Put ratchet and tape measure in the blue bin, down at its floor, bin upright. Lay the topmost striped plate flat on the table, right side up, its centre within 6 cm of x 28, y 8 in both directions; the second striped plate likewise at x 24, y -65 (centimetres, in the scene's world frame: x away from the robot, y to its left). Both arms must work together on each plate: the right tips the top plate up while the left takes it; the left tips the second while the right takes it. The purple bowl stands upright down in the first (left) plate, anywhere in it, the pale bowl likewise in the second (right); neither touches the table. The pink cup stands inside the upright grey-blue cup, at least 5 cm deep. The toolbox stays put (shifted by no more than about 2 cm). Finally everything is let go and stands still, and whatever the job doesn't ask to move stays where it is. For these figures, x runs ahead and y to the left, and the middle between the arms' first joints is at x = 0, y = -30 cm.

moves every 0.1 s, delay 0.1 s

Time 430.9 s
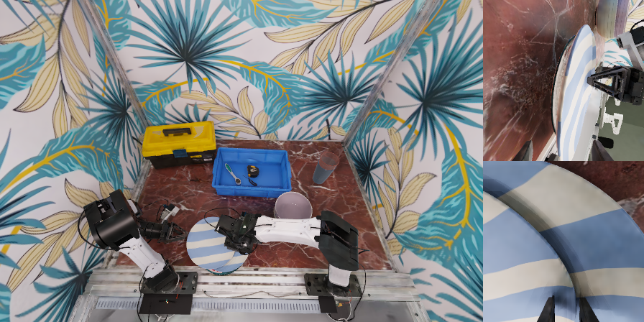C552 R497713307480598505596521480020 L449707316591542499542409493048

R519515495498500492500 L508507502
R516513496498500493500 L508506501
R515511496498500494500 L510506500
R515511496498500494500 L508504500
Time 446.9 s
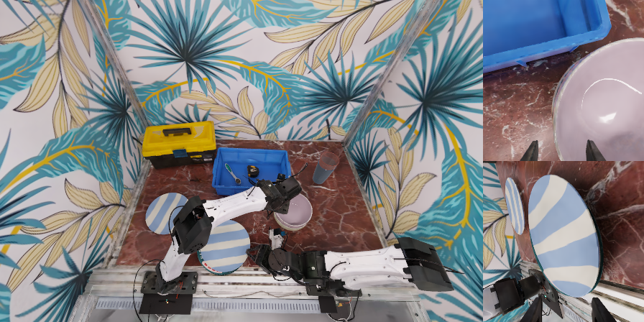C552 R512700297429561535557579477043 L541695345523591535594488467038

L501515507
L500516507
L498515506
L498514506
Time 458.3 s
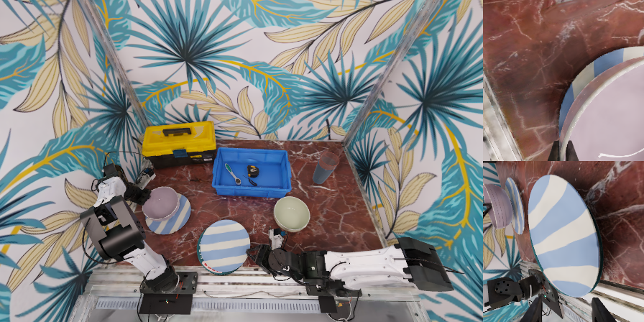C552 R512700297429561535557579477043 L400704358513593534592502461005

L519516482492500489496
L519516482492500489496
L518514483493500490496
L515508486494500491528
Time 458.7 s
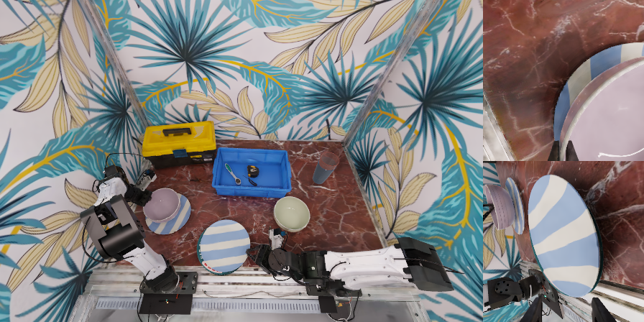C552 R512700297429561535557579477043 L401707356516594531592498461005

L510503491496500494528
L505501494498500497520
L500502496
L497502497
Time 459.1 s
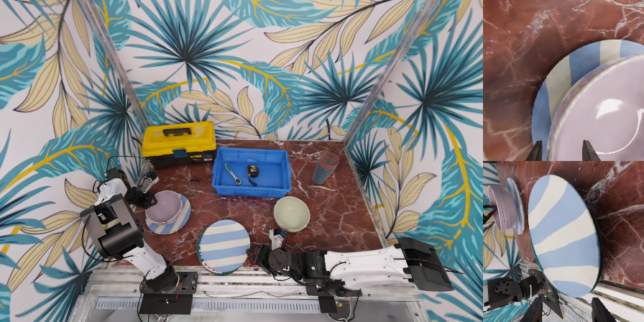C552 R512700297429561535557579477043 L405708354523593529591490460032

L497502498
L497502498
L497502498
L497502498
L497502499
L498501499
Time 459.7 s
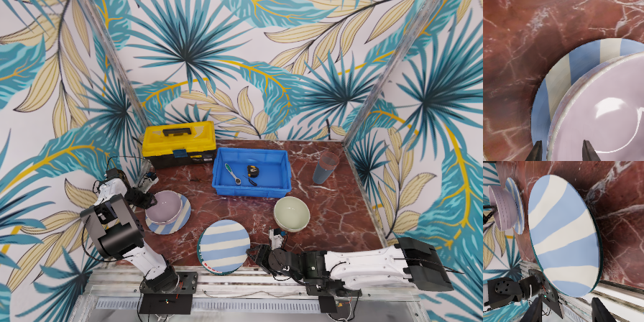C552 R512700297429561535557579477043 L405708353523593528591490461032

L498501500
hold
hold
hold
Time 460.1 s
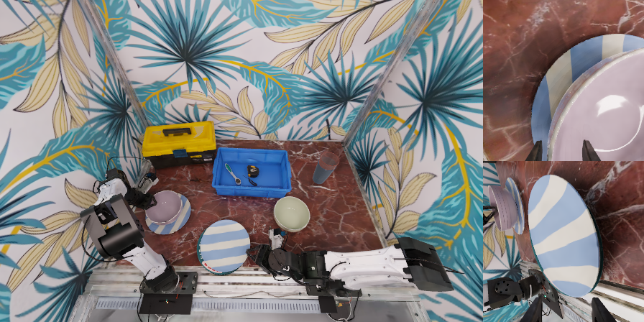C552 R512700297429561535557579477043 L404708353522594528592490461032

hold
R502501499 L498489498
R505501497501500501500 L496480495
R507502496501501502500 L499466490499501501500
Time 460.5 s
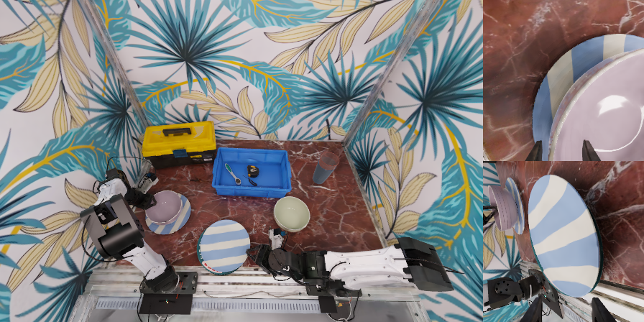C552 R512700297429561535557579477043 L404708353522594527592490461032

R509504495 L503453489500503502500
R507503496501501503500 L508449488500504503500
R506502497501502503500 L522459486497506503496
R506501497501502504500 L535471484494507503500
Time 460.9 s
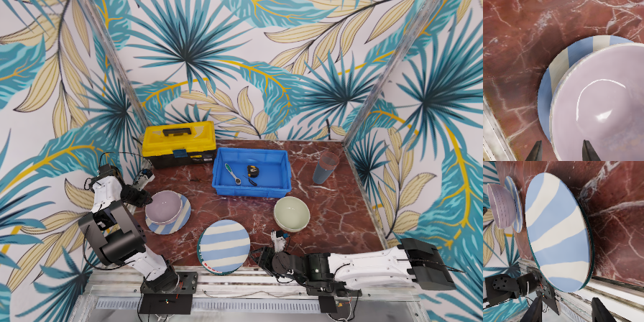C552 R515701295429561535557579478043 L404697350520594528592493461032

R505499496501502505500 L544478484493508503500
R503498498500502504500 L534483488494506502500
R503498498500503504500 L533488485494504503495
R504499498500503504500 L536492483493504503495
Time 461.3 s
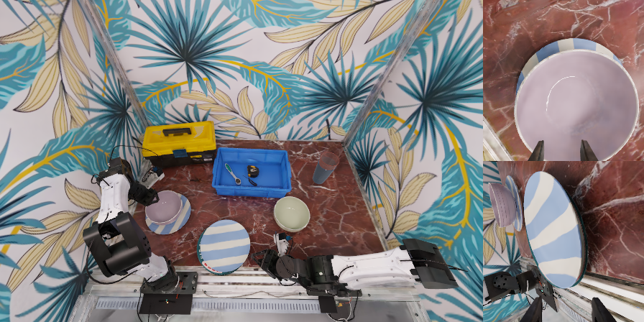C552 R517702294427559535555581478043 L415690348518596523588495452028

R506501496501502504500 L542492481493505504500
R505501498501502504500 L533493484494503503500
R504500499501502504500 L530496483494501503500
R504499499500503504500 L533501481493501504500
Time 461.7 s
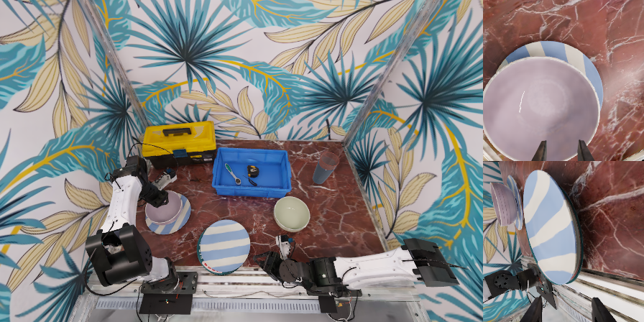C552 R519703292426557536553582479043 L426688344516597518584496446025

R504499497500502505500 L540502478493503504500
R503499498500502504500 L531499482495502503500
R504501498501503503500 L527501483496501504492
R504500498501503504500 L529504482495500504492
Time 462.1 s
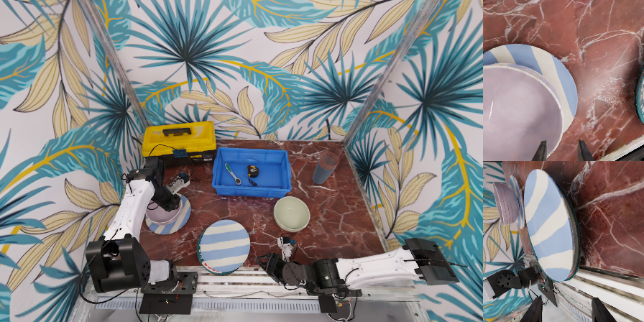C552 R520703291425556536551583479043 L437689340513598512581496442023

R506501498501503504500 L538507480494502505500
R505500500500503504500 L528504485496501503500
R504499500500503503500 L526506486496500504500
R504500499500502503500 L527509485496500504500
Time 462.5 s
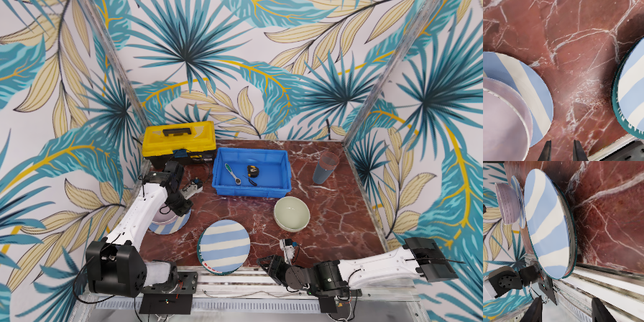C552 R521703290424554537549584479043 L448691335510599507578496437017

R505501498501502503500 L536512483496502505500
R506503498501502503500 L535513486497501505494
R505502499501502502500 L529512491498500504493
R504501500500503503500 L522513495498498504500
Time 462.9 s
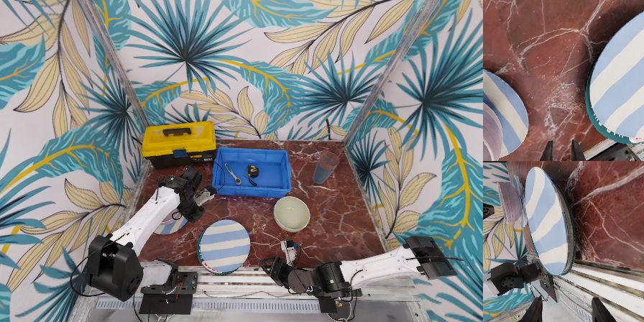C552 R523704288423552537548585479043 L460695329507600502574496433013

R503500501500503502500 L515511497498498503500
R503501501500503502500 L513510498498498503500
R503501501 L511508498499499503500
R503502501 L511508497499500503500
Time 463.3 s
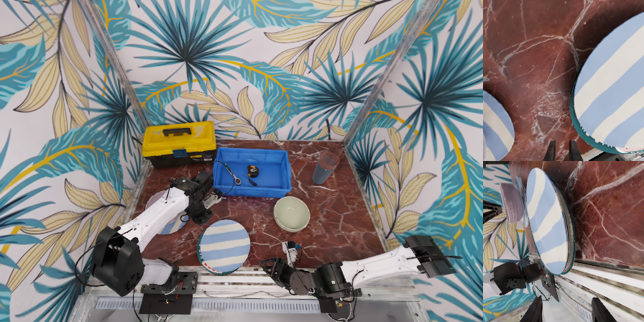C552 R523703288423551537546586478043 L465698328505600500574496433011

R503502501 L509507497
R503502501 L507507498499500503500
R502502501 L504505499
R502503502 L505506498
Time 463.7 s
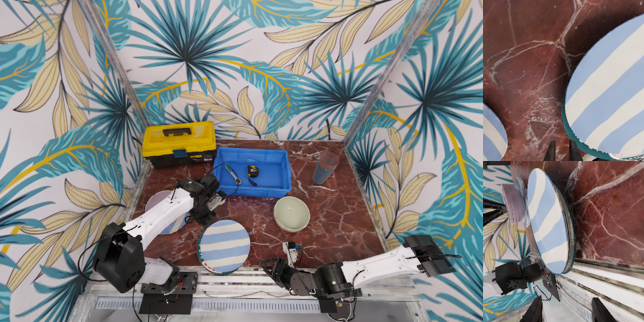C552 R523703288422550538545587478043 L468700327504600500573497432011

R502503502 L506506498499500502500
R502502501 L506506497
L504505498
L502504498
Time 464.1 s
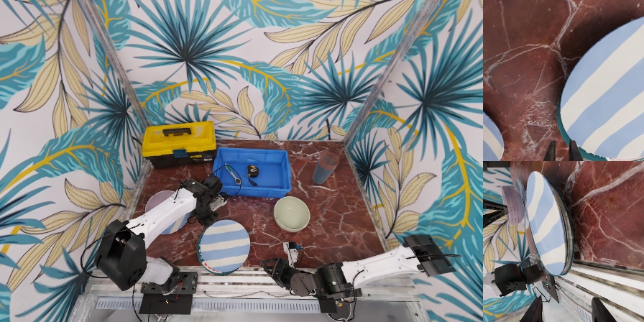C552 R524704288423550539545586478043 L470701327504600500573497432011

L501502499
L500502498
L500502498
L500502498
